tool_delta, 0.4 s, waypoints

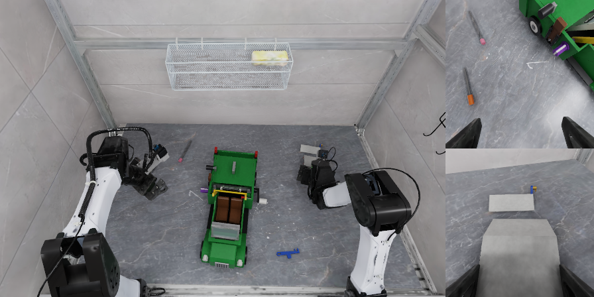R 365 871 597, 22 51 83, 97 0 -26, 83. L -219 717 451, 35 85 39, 73 1 -68, 89. Camera 899, 0 78 63, 100 0 0

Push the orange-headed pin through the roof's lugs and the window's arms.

R516500490500500500459 L481467517504505494450
